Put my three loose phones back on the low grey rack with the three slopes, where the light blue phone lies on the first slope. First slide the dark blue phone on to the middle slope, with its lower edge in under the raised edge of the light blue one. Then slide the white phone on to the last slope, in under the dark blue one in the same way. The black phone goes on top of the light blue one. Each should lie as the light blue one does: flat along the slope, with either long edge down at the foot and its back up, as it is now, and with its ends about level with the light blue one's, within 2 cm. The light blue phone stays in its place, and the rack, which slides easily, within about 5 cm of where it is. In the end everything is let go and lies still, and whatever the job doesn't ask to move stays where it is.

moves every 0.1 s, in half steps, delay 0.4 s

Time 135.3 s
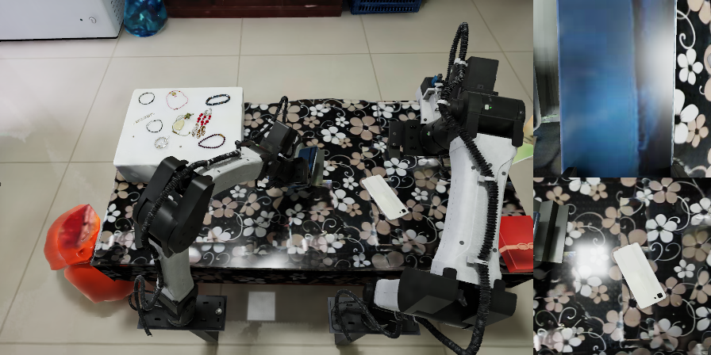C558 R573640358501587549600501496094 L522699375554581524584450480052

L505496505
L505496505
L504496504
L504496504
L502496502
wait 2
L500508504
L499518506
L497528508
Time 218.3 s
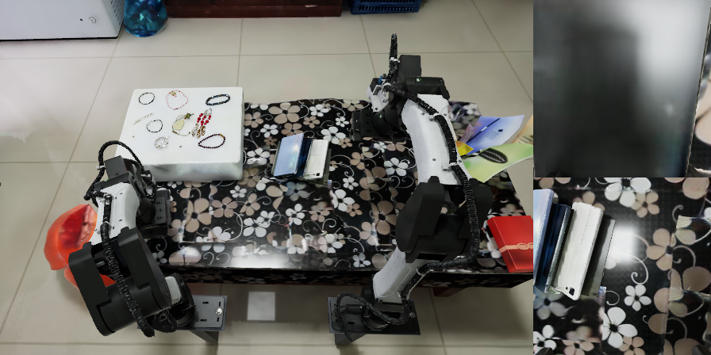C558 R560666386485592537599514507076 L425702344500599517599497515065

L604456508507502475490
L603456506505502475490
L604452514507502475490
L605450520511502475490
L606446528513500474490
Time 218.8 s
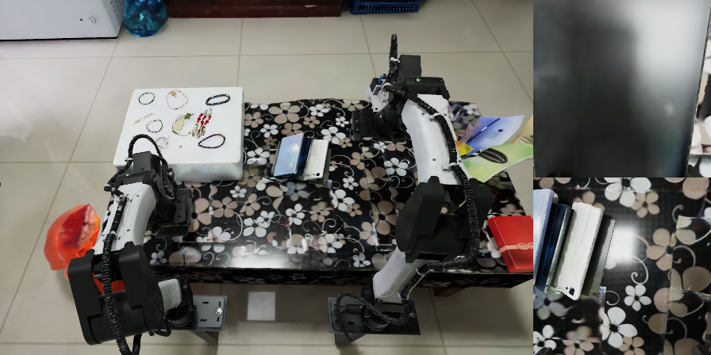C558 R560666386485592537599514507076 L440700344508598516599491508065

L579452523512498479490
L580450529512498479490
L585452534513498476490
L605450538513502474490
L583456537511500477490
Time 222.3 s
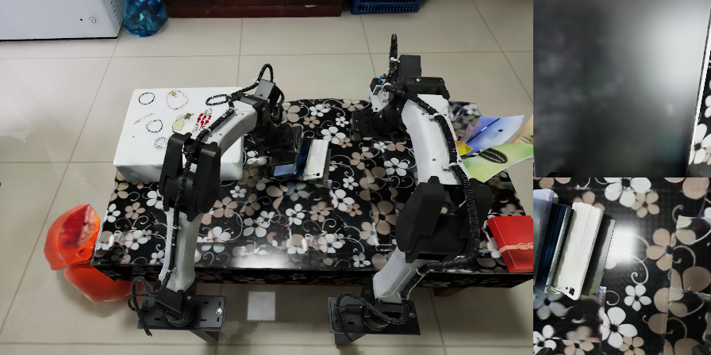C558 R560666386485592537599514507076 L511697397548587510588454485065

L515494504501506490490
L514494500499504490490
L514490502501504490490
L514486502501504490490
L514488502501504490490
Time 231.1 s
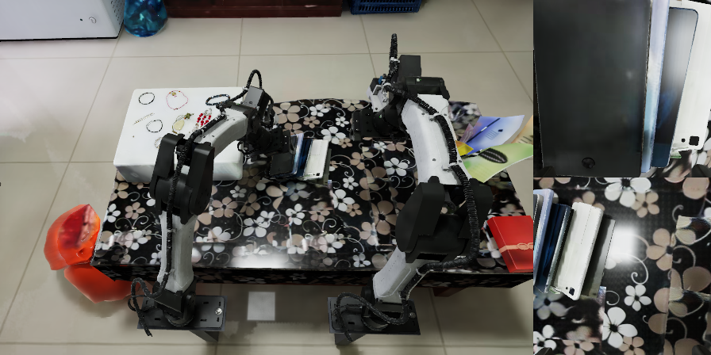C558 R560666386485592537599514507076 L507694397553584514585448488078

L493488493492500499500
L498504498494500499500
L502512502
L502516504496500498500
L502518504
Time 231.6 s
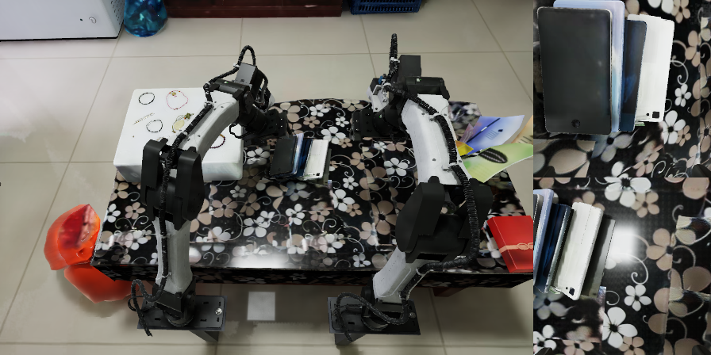C558 R560666386485592537599514507076 L505680396553583515585449487078

L502518504
L502518504
L502518504
L502518504
L502516504
L502516504
L503514506
L503514506
L503514506
L503514506
L503514506
L502514504
L504514504
L504510504
L504506504
L504506504
L504506504
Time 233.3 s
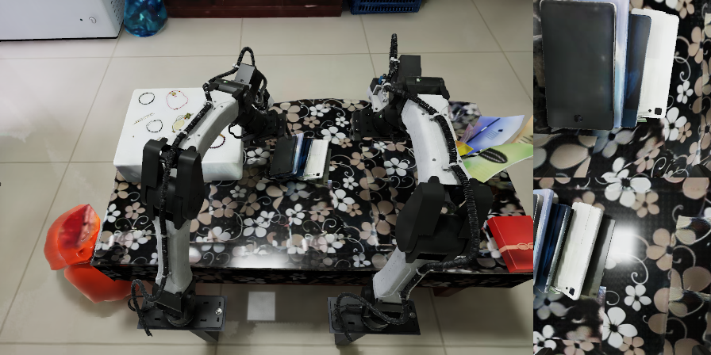C558 R560666386485592537599514507076 L504681395553584514585448489078

L504506504
L504506504
L502504504
L502502504
L502498504
L502496504
L502498504
L502498504
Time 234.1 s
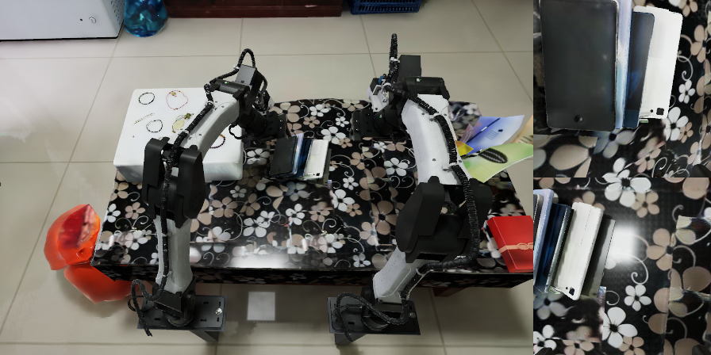C558 R560666386485592537599514507076 L504682395553584513585448489078

L502498504
L502496504
L502498504
L502498502
L502498502
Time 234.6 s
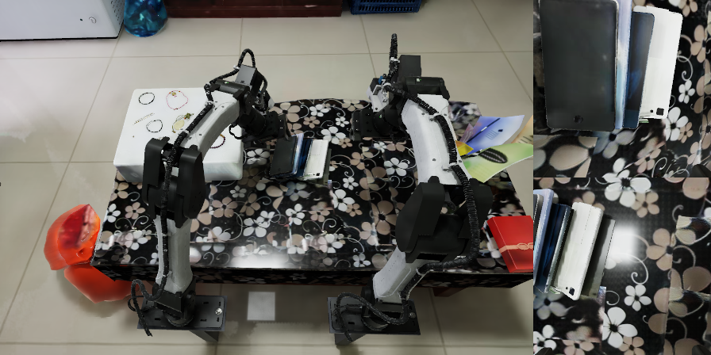C558 R560666386485592537599514507076 L504682395553584513585448489078

hold
hold
hold
hold
hold
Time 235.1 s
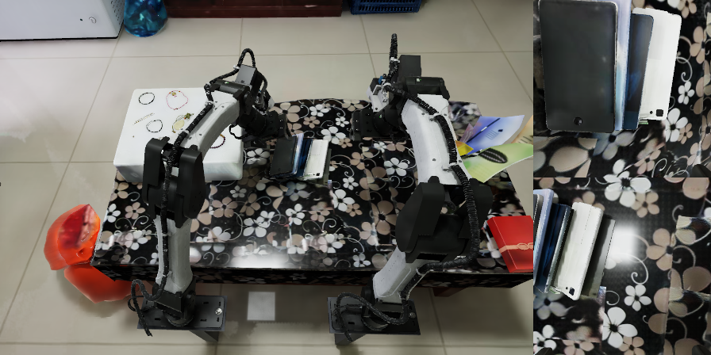C558 R560666386485592537599514507076 L505682395553584513585448489078

done
